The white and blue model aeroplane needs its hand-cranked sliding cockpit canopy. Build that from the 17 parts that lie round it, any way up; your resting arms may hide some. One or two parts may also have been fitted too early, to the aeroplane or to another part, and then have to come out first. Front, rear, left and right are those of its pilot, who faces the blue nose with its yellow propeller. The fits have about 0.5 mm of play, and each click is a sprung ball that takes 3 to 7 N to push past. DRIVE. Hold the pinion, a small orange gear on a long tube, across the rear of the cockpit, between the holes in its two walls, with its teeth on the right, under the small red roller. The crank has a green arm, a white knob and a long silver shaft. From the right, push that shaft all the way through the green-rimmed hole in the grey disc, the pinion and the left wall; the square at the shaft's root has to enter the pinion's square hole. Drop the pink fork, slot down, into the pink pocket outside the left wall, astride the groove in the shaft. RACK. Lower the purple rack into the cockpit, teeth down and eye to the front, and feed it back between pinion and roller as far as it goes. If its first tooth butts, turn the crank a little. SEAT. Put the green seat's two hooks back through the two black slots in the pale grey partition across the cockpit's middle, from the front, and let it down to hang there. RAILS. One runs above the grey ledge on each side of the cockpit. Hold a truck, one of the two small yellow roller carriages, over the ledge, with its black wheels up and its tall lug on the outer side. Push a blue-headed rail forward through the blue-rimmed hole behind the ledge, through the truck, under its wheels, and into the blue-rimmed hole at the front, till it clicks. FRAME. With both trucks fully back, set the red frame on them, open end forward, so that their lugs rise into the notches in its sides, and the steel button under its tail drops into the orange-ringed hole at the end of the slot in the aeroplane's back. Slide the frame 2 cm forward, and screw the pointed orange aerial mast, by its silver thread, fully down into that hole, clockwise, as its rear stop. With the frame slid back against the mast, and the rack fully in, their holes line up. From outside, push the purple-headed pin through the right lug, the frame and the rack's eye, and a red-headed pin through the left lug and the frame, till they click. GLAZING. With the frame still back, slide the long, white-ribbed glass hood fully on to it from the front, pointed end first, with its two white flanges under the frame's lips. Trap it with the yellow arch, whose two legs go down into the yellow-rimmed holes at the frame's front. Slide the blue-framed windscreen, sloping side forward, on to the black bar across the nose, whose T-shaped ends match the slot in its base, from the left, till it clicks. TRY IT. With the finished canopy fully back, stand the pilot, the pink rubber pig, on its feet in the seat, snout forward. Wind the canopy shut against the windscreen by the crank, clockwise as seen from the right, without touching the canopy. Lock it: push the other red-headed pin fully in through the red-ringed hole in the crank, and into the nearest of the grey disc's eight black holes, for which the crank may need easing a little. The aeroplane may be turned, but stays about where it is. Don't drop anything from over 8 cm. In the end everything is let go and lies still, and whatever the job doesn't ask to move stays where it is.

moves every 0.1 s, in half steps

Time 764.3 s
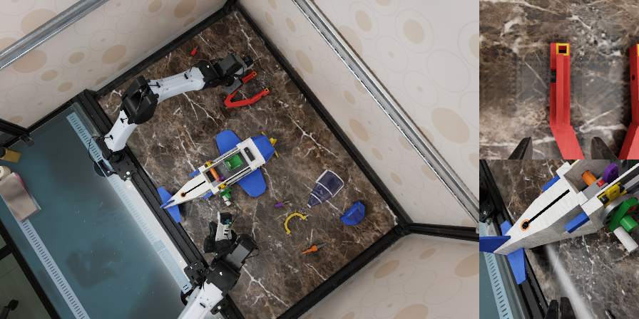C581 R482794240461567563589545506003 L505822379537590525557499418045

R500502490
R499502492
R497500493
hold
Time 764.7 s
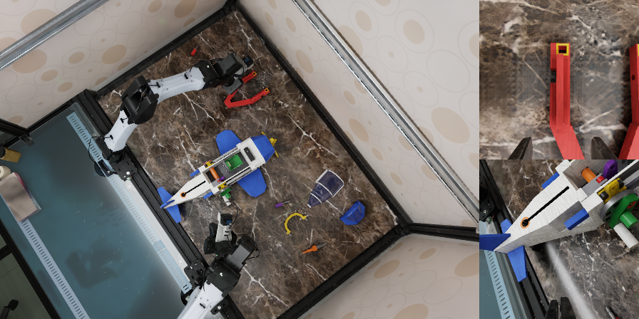C581 R482794239461568563589546506003 L505822379537590525557499418045

hold
hold
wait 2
L504508505
L510518510
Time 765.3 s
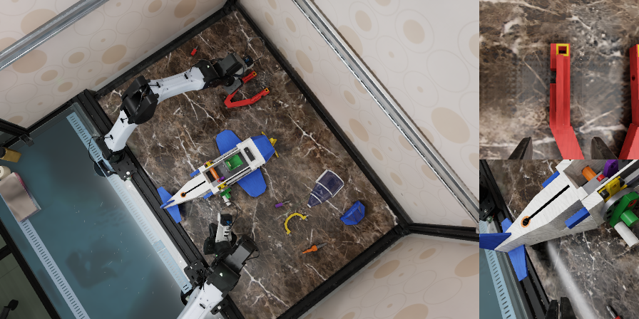C581 R482794239461568562589546505003 L505823379537590525557499418045

L517528514501500498500
L518534516
L517530514
L513520512504500498500
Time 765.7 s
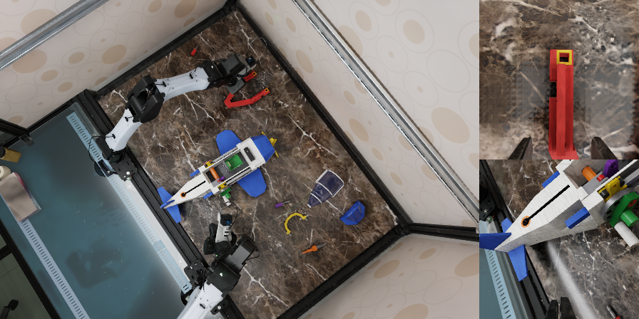C581 R482794239461568562589546505003 L508828381536590525557499418045

L512512511
L510510510
L509514509
L507518507
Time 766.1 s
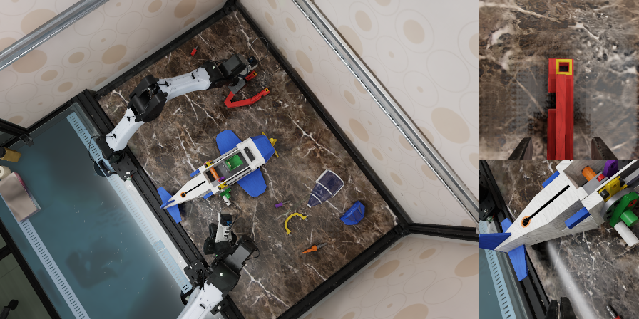C581 R482794239461568562589546505003 L509830382538589526557499418045

L505516506
L505512506
L503506507
L501502506
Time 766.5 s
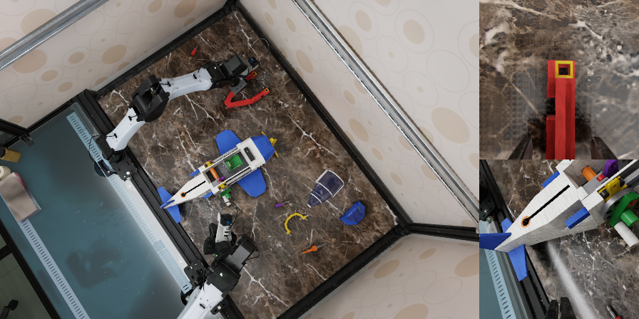C581 R482794239461568562589546505003 L510832382538589526557499418045

L501500506
L499500504
L499502504
L498502503
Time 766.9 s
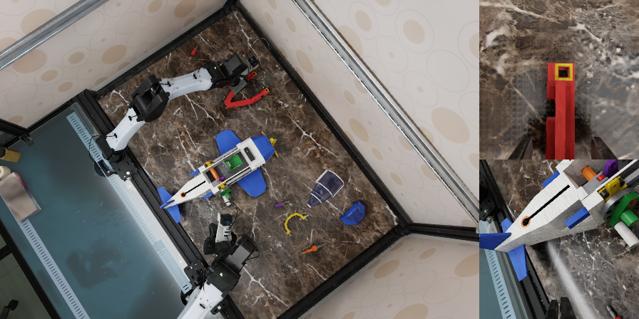C581 R482794239461568562588546505003 L510832383538589526557499418045

L498502503
L498502503
L498502503
L498502503
L499504502
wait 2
L499500502500500500460
L500498500500500500460
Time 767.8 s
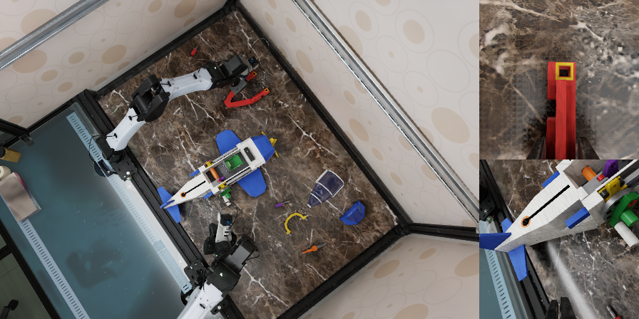C581 R482794239461568562589546505003 L510833383538589526557499418023

L499498502500500500476
L500498500500500500481
L500498500500500500481
L500500500500500500481
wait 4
L500490500
L500480500
L498452499
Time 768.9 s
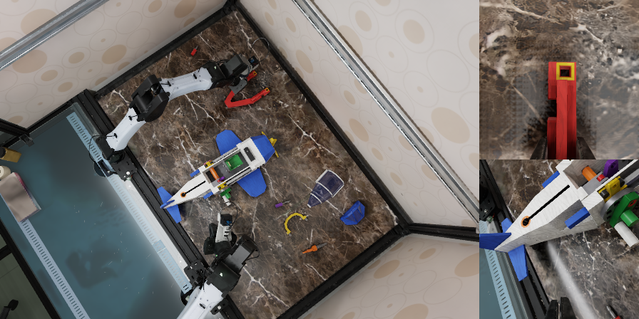C581 R482794239461568562589546505003 L511832383538589526557499418021

L497430498
L495388497502500497490
L492352494505500493490
L490316493507500490490
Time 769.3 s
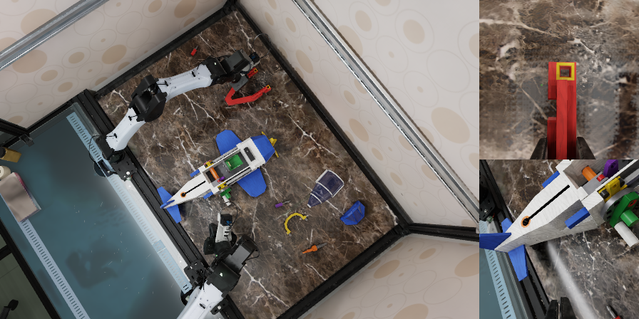C581 R482794239461568562589546505003 L511823383537589526557499418021

L490286493509500487490
L491282471508502486490
L486298443505502489490
L483354394498502499490
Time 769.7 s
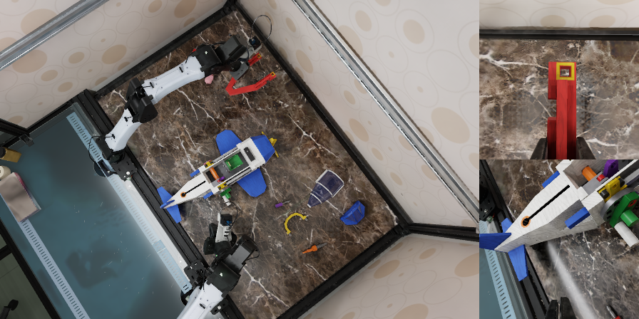C581 R482794239461568562588546505003 L513794383545584530557499418021

L484400354493500507490
L483436321489502512490
L480448316490500510490
L459448330494496508490
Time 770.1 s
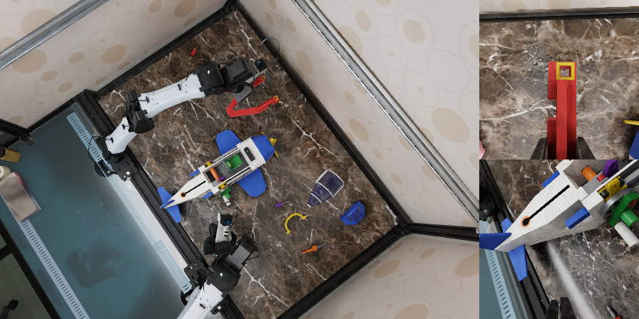C581 R482794239461568562588546505003 L515788356542588524552498415021

L443446346497492508490
L429448355499490504490
L424454359500490503490
L414464359502490501490
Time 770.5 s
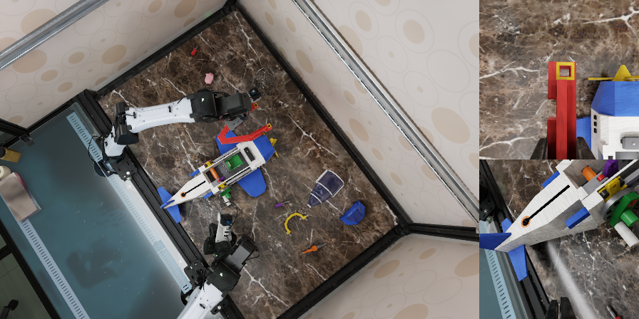C581 R482794239461568562589546505003 L507784331538590522551499414021

L413468364503490500490
L408474370504490498490
L407478376503490495490
L394488387505490493490
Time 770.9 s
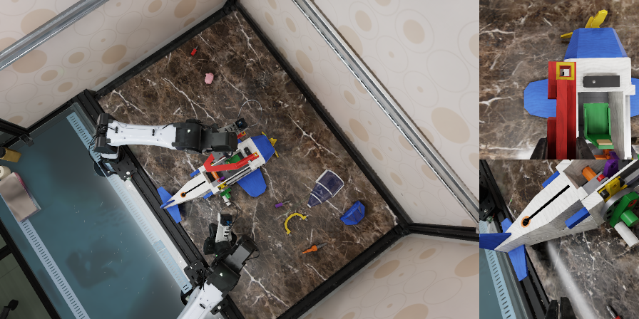C581 R482794239461568562589546505003 L495784307536591522550501413021

L387496397505490489490
L377504414506490485490
L375510427506490482490
L413532460504488481490
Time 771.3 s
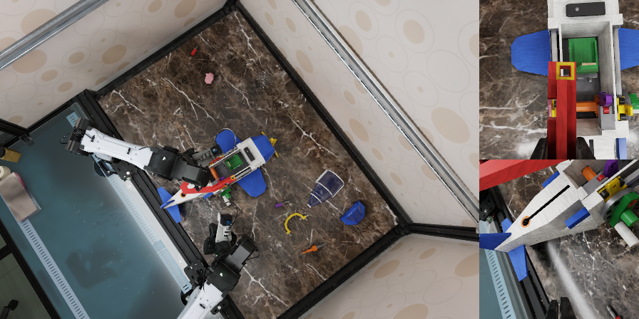C581 R482794239461568562589546505003 L476788290538590522547502412021

L455550487503488482490
L490548507502488487490
L502538514502488487490
L506516509502492487490
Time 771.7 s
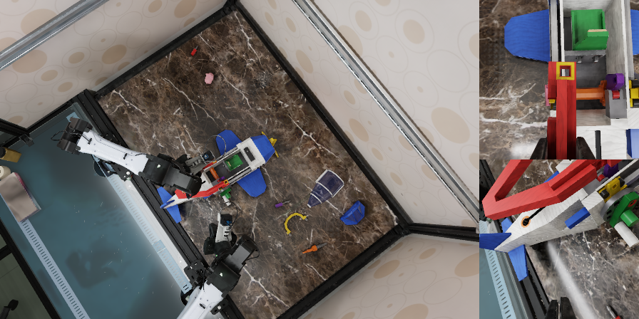C581 R482794239461568562589546505003 L472797288540589523549501413021

L503512510503492490490
L497508510503494492490
L495506511505494493490
L491504513505494496490
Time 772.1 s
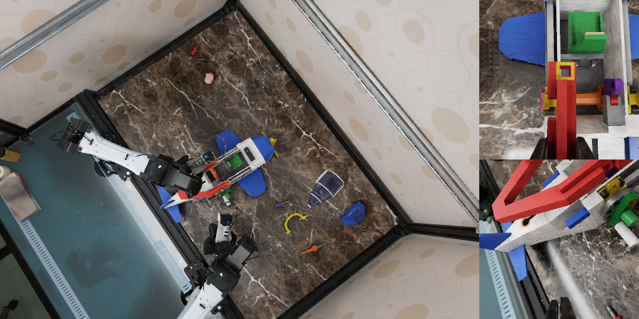C581 R482794239461568562589546505003 L473799288542588523550499413021

L491500513505494496490
L491500513505496496490
L488500513504496498490
L488500513506496499490
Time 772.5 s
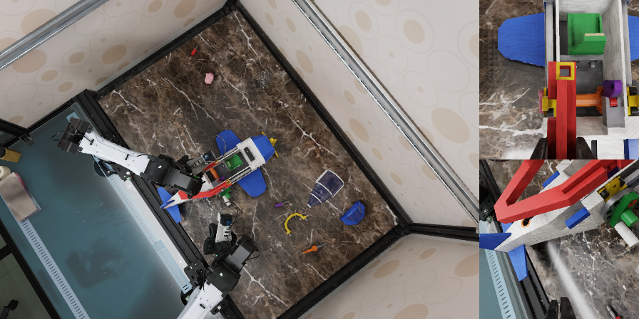C581 R482794239461568562589546505003 L474799288543588523550498413021

L488498513506496499490
L488498513506496499490
L488498513506496499490
L488498513506496499490
L489498512504496498490
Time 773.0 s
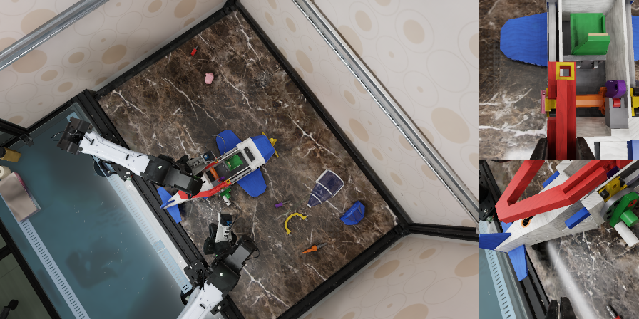C581 R482794239461568562589546505003 L473800289542587524550500414021

L489496509
L494492505
L496488502
L497488500
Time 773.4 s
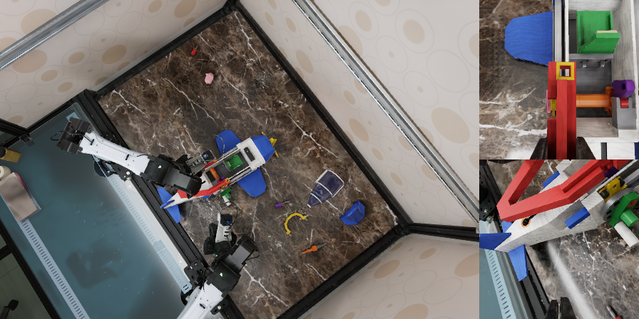C581 R482794239461568562589546505003 L472800289542587526551501414021

L497490500
L497490500
L497490500
L497490500
L497490500
L497490500
L497494500
hold
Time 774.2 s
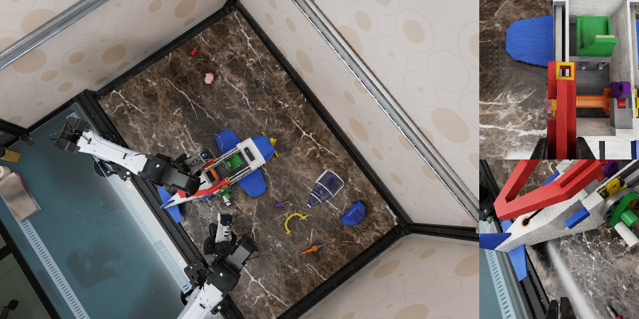C581 R482794239461568562589546505003 L472799290543587525552499414021

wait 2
L498508499502500504490
L500514500
L500518500
L502524501504500505490
L503526500
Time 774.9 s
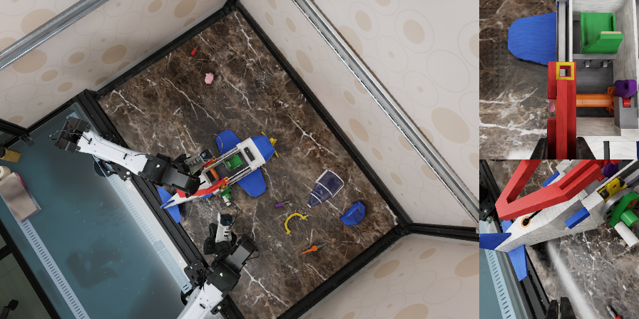C581 R482794239461568562589546505003 L471800290542587526552500414021

L507528497
L507532497
L508532496
L510530497
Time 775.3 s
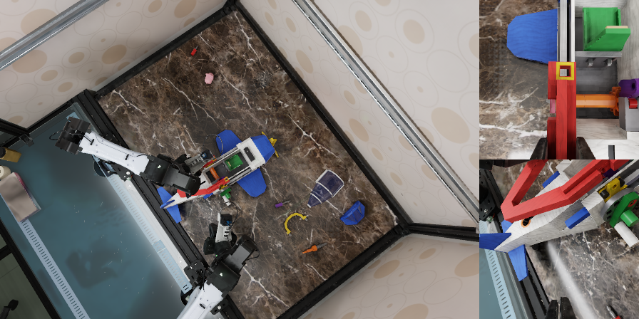C581 R482794239461568562589546505003 L471803290542587527552501415021

L510528497500498503490
L510518497500498500490
L508508496
L507506497
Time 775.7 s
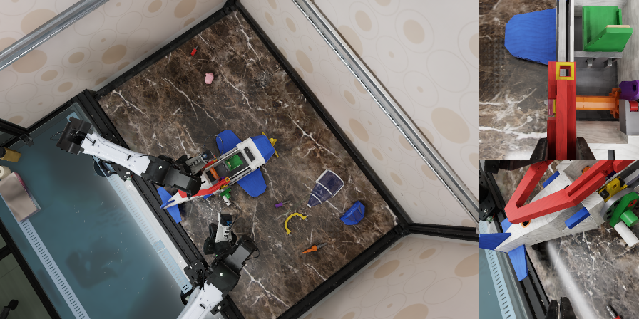C581 R482794239461568562589546505003 L472804290542587527553501415021

L506506499
L506506499
L505506496
L505508496
L505508496
L506508499
L506508499
L506506499
L505508496
L505508496
L505508496
L506508499
L506508499
L506506499
L505506496
L505506496
L505508496
L506508499
L506508499
L504508498
L505506496
L505508496
L506508499
L506506499
L507508497500500500490
L506510495
L507512493
L506514495
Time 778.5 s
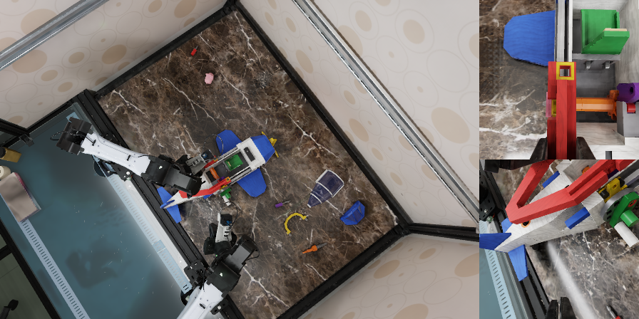C581 R482794239461568563589546505003 L473803290543586526553499415021

L505514496
L505514496
L502514497
L502514497
L502514497
L502514497
L502514497
L502512497
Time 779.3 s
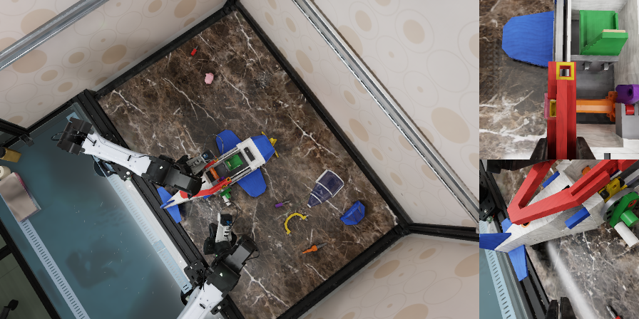C581 R482794239461568563589546505003 L473804290543586526553499415021

L502512497
L501510498
L501506498
L501506498
L500506497
L500506497
L500506497
L500506497
L501506498
L502506497
L502506497
L501506498
L500506497
L500506497
L500506497
L500506497
L500506497
L498506499
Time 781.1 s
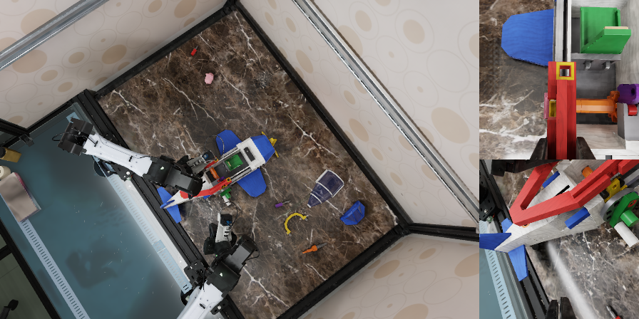C581 R482794239461568563589546505003 L473805290543586527553500415021

L497504500
hold
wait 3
L501504498
L501510498500502500490
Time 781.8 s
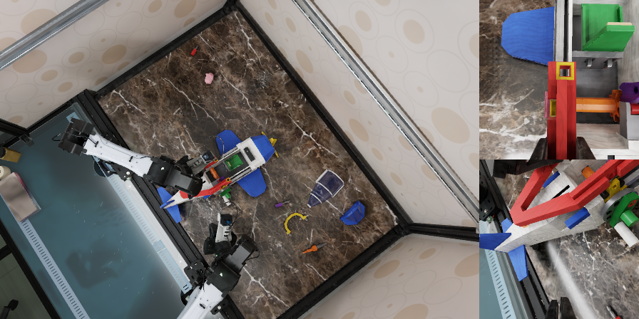C581 R482794239461568563589546505003 L473806290542587527553500415021

L501514498
L501518498
L501518498498504499490
L502518497
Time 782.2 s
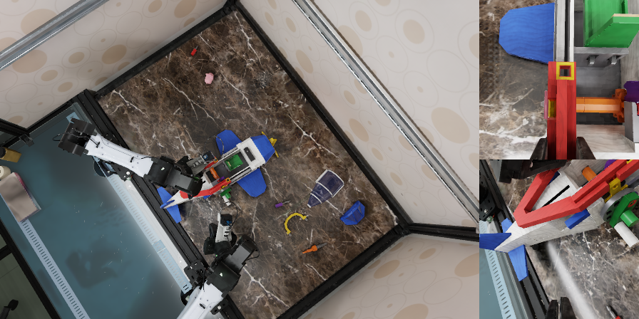C581 R482794239461568563589546505003 L472808290543587526553500415021

L504512498
L504504498
L504502498
L501504498
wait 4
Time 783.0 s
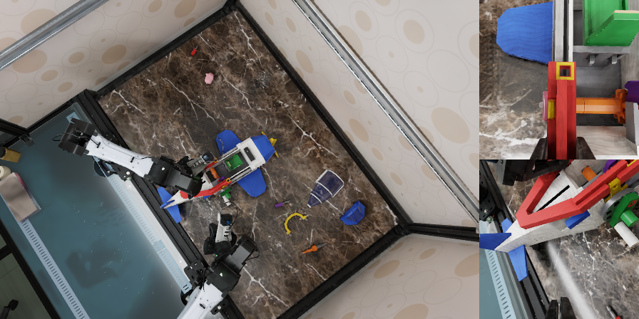C581 R482794239461568563589546505003 L473809290543586526552499415021

hold
hold
hold
hold
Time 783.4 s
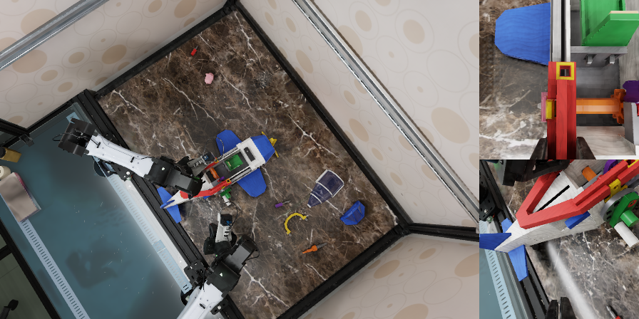C581 R482794239461568563589546505003 L473809289544586526551499414021

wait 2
L502502501
L508500503
L511500505
L515500506
L519498508
L520498510
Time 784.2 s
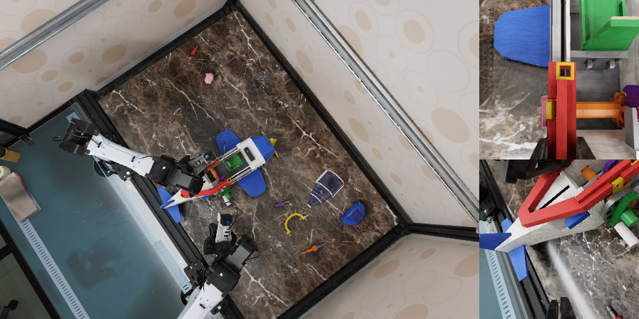C581 R482794239461568563589546505003 L474809290544586525551499414021

L522498511
L523498509
L517498507
L510498503
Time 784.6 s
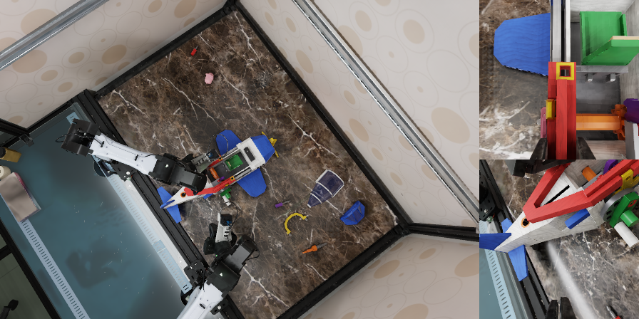C581 R482794239461568563589546505003 L477809292545586526551499414021

L507498500
L506498499
L506498499
L506498499
L506498499
L506498499
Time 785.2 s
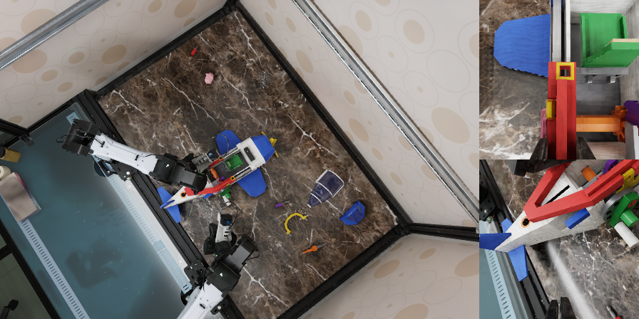C581 R482794239461568563589546505003 L477809292544586526552499414021

L504498498
hold
L498498496
L498498496
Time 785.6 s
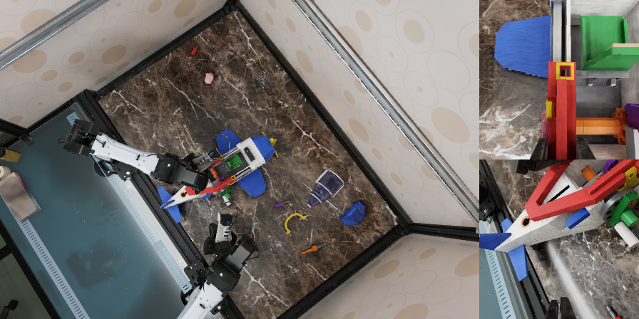C581 R482794239461568563589546505003 L477809292544586526552500414021

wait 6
L500498497500500500514
L500498497500500500512
L500498497500500500511
L501498506
